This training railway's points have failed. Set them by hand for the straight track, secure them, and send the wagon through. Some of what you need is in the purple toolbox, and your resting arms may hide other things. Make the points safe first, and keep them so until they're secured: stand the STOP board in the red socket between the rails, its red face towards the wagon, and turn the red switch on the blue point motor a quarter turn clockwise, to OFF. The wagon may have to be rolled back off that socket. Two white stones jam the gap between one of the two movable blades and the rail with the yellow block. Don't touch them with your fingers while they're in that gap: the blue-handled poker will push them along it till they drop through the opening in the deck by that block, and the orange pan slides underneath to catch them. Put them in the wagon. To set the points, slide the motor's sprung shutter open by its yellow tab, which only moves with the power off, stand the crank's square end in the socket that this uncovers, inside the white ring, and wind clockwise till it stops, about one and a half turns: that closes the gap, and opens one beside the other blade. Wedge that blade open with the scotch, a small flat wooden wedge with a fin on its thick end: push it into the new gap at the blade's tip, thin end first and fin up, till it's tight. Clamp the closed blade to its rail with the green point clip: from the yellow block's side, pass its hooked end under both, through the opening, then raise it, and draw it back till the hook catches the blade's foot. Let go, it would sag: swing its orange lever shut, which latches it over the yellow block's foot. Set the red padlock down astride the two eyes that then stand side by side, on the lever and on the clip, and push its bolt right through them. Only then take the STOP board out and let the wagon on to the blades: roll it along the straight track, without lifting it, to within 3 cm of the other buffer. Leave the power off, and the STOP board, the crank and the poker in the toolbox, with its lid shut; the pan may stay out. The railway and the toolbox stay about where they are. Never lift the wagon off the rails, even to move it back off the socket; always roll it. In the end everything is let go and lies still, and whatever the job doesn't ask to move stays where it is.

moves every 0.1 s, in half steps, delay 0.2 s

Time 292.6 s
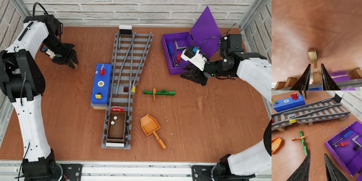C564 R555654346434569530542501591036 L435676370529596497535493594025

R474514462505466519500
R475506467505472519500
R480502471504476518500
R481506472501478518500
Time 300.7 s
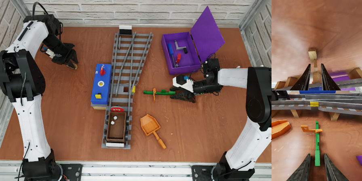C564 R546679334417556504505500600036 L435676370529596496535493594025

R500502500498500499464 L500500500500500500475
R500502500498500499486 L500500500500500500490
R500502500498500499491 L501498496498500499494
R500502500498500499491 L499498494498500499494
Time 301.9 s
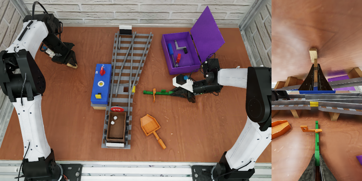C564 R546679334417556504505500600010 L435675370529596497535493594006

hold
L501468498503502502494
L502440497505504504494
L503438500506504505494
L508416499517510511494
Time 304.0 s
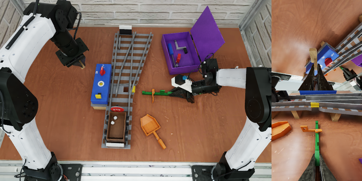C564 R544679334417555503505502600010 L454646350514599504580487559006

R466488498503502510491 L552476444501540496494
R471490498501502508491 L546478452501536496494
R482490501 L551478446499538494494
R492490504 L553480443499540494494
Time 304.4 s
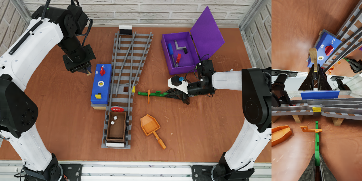C564 R539678332414551502504502600010 L463645340514599497591488540006

R498490503 L545480449499534494494
R499492502 L552484444499538494494
R499492502 L553488440498542496494
R499492502 L541490451498534496494
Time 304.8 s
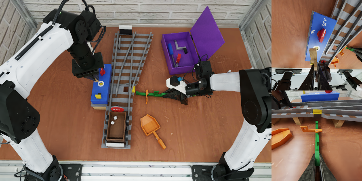C564 R537678332413549503505503600010 L471644332513599492597489522006

R500492500 L545502449493528499494
R500492500 L541514451489518504494
R500492500 L532516459491512505494
R500492500 L533526462489510507494
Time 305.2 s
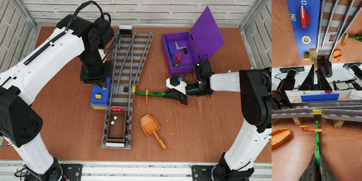C564 R537678332413549503505503600010 L477644325511598487599489506006

R500492500 L526536470488504509494
R500492500 L523540475487502510494
R500492500 L521538476487502510494
R500492503 L514526486492500507494
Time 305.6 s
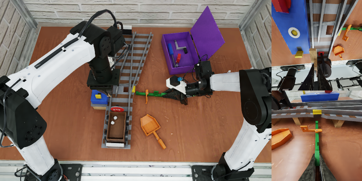C564 R537678332413549503505503600010 L483647318507598481600493498006

R500492503 L509522489492498507494
R502492504 L505522491493496505494
R502492504 L505524491492498507494
R502492504 L503526490492498507494
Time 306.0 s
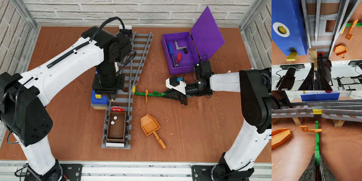C564 R537678332413550503505503600010 L485650316503597477600496496006

R502492504 L505526491492498507494
R502492504 L503526490492498507494
R502492504 L505522491493498505494
R502492504 L503516492495498503494
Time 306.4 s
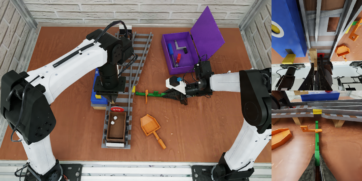C564 R537678332413550503505503600010 L485653315501596474600498496006

R499492504 L504510495
R501492506 L504508498
R499494504 L502508497
R499494504 L504508498
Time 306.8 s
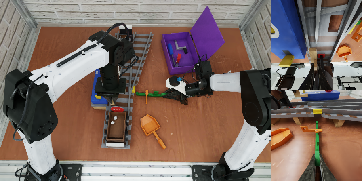C564 R537678332414550503505503600010 L485655314499596472600500496006

R499494504 L504508498
R499494504 L502508497
R499496504 L502508497
R499496504 L504508498
R501496506 L502508497
R499496504 L502508497
R499496504 L502508497
R499496504 L504508498
R501496506 L503516490499498504494
R499496504 L501522483499498507494
R499496504 L500520484499498507494
R499496504 L502518494
R501496506 L500516503
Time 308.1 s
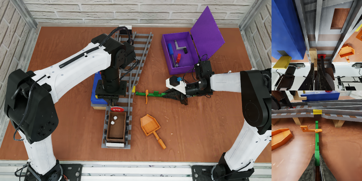C564 R537678332414550503505503600010 L485657312498595470600501496006

R499496504 L500518503
R499496504 L499518504
R499496504 L502518507
R499496504 L502518507
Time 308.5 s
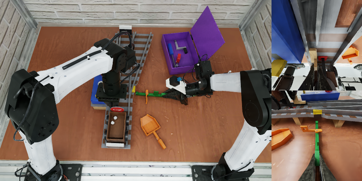C564 R537678332414550503505503600010 L485660310496595469600503497006

R499496504 L502512507
R499496504 L502508507
R499496504 L502504507
R499496504 L502504507
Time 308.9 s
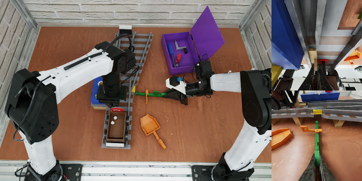C564 R537678332414550503505503600010 L485662310496595469600503497006

R499496504 L502504507
R499496504 L502504507
R499496504 L502504507
R499496504 L502504507
R499496504 L502504507
R499496504 L502504507
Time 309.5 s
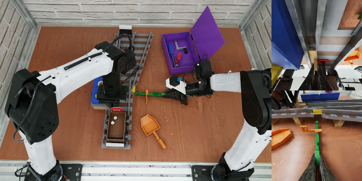C564 R537678332414550503505503600010 L485662310496595469600503497006

R499496504 L501504506
R499496504 L501502506
R498496503 L501502506
R498496503 L501502506
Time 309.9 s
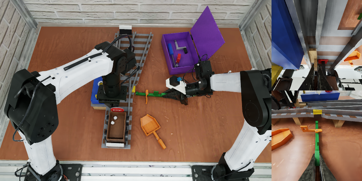C564 R537678332414550503505503600010 L485662310496595470600503498006

R499496502 L501502506
R500496503 L496500512
R499496502 L491500518
R499496502 L492500527
R499496502 L494500536
R499496502 L497498543
R498496503 L496498540
R498496503 L495498532
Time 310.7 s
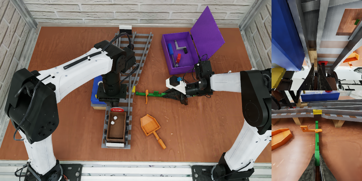C564 R537678332414550503505503600010 L485662313497596472600503498006

R499496502 L494498531
L495498532
R499496502 L496498530
R499496502 L496498525
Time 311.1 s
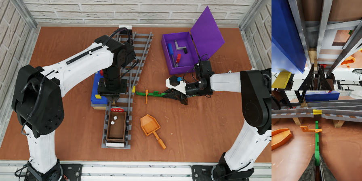C564 R537678332414550503505503600010 L485662318497596472600503498006

R499496502 L496498528
R499496502 L496498530
R499496502 L497500533
R499496502 L498500532
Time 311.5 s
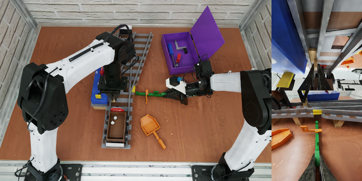C564 R537678332414550503505503600010 L485662320496595470600504497006

R499496502 L496500528
L496500528
L496500528
L496500528
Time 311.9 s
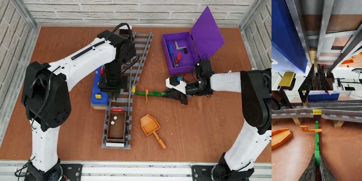C564 R537678332414550503505502600010 L485662321495595468600505497006

L496500528
L496500528
L496500528505500497494
L496500528505500497494
L496500528505500497494
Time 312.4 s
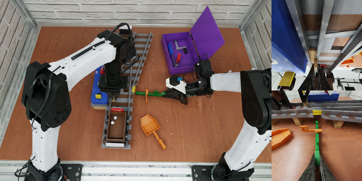C564 R537678332414550503505502600010 L485662321495595468600505497006

L496500528
L496500528
L497500526507500498494
L497502523508500499494
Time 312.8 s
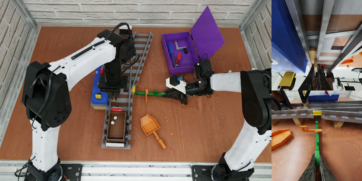C564 R537677332413550503505502600010 L485662321495594467600504497006

L497502523508500499494
L498502522507500501494
L498502522509500502494
L497502520509500502494
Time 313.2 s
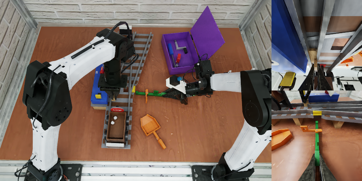C564 R537677332413550503505502600010 L485662321496594466600503497006

L497502520510500500494
L497502520510500500494
L497502520510500500494
L497502520510500500494
L497502520510500500494
L497502520510500500494
L497502520510500500494
L498504522513500500494
L499504524516500500494
L497504526518500499494
L498504529521500499494
L498504532523500500494
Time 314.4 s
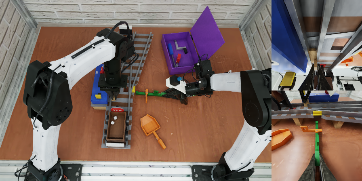C564 R537677332413550503505502600010 L485662321496594466600503497006

L497504533524500501494
L498504532524500501494
L498504532524500501494
L498504532522500502494
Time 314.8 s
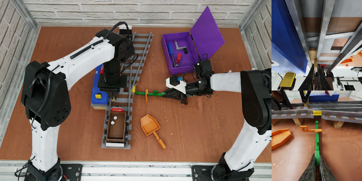C564 R537677332413550503505502600010 L485662321497595468600502497006

L498502532520500503494
L498502532520500503494
L498502532520500503494
L498502532520500503494
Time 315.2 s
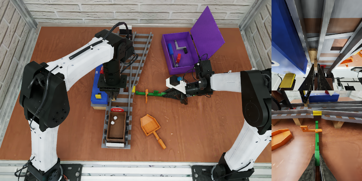C564 R537677332413550503505502600010 L485662321497595469600502497006

L498502532520500503494
L498502532520500503494
L498502532520500503494
L498502532520500503494
L498502532520500503494
L498502532520500503494
L498502532520500503494
L498502532520500503494
L500498520513500503514
L500494510507500501500
L501492506503500500509
L499486469484500500500
R485502503502500504491 L499486453480502502500
R469502506501500508491 L499486446478502503500
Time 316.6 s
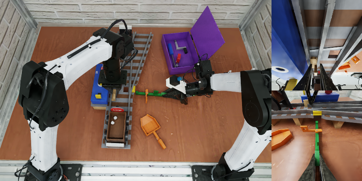C564 R537677332413550503505502600010 L485663329499598479600501498018

R459502506501500511491 L501470444483502502500
R452506500499500512491 L501452444490502500500
R451514497494502511491 L511440445495502496500
R453516498494504511491 L520428442502502491500
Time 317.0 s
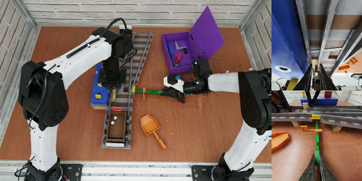C564 R533676334412547504504499600010 L485663330498598480600501498018

R468518498494504508491 L534438440501500486491
R486520499493504505491 L545458436495500483491
R496520499493504502491 L544480435488500486495
R498522496492502501491 L538490436483500486500
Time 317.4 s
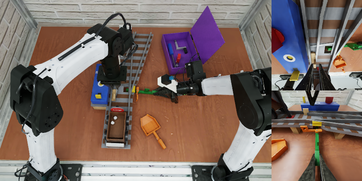C564 R526675334410543504504498600010 L487656330502599489600497497012

R501524493492502501491 L532492436482500491490
R500526490492500501491 L530492437482500491491
R499526492493500499491 L528494435481502492500
R500526490493500499491 L528498435479502494500
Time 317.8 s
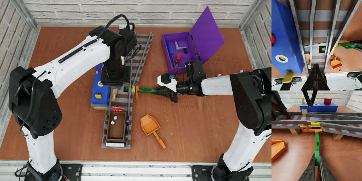C564 R526675335409542505505498600010 L491656330506600493600494498000

R501524493493502499491 L528498435478502495500
R501524493493500499491 L526500434478502495500
R501524493493500499491 L521498435477502497500
R502524491493500499491 L515500436477502497500
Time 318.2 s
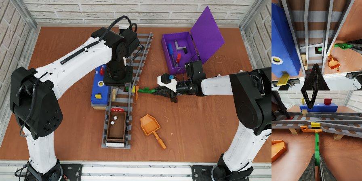C564 R526675334409542505505498600010 L493657330508599494600492497000

R502524491493502499491 L512500436476502499500
R502524491491502498491 L511500435476502499500
R502524491493500499491 L511500435476502499500
R502524491493500499491 L511500435476502499500
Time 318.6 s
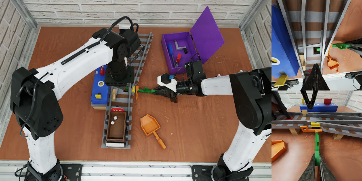C564 R526675334409542505505498600010 L494657330509599495600491497000

R502524491493500499491 L509500433476502499500
R502526491491502498491 L509500433474502500500
R502524491491502498491 L509500433474502500500
R501522493494502498491 L509498433474502500500
R501518493 L509498433474504500500
R501518493 L509498433474504500500
